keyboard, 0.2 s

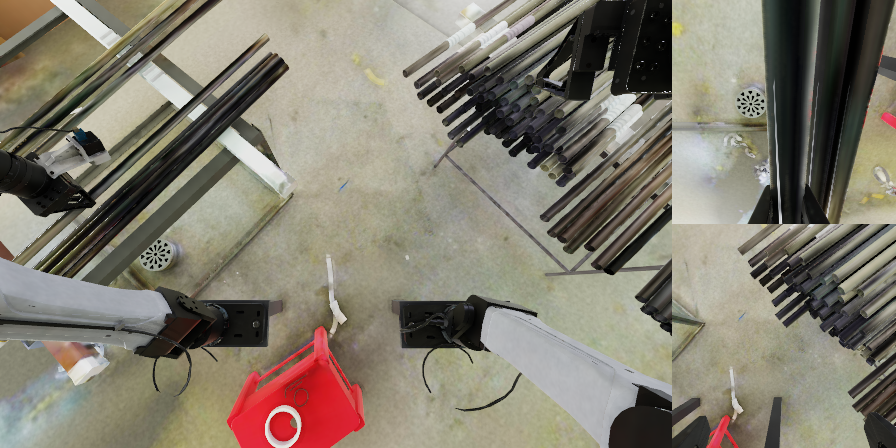R 261 238 210, -1 89 46, 100 1 0, 95. L -492 493 166, -1 100 0, 76 0 -65, 17. Camera 539, -1 97 23, 100 1 0

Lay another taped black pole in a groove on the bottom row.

L> f3 x17
